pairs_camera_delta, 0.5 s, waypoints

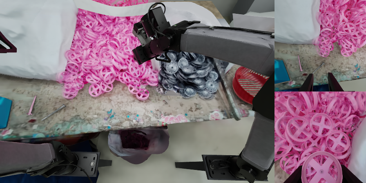R 17 -171 548, -37 -7 92, 83 -48 30, 64. L -379 -124 334, 3 5 100, 100 1 -3, 27. Camera 522, 0 -53 -85

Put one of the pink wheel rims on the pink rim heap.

R: position x=-14 y=+1 z=+32 rotation rx=+1.3 ry=+0.6 rz=+1.7 grip=-17 | L: position x=+1 y=+1 z=+0 rotation rx=+0.4 ry=-0.5 rz=-0.3 grip=+1
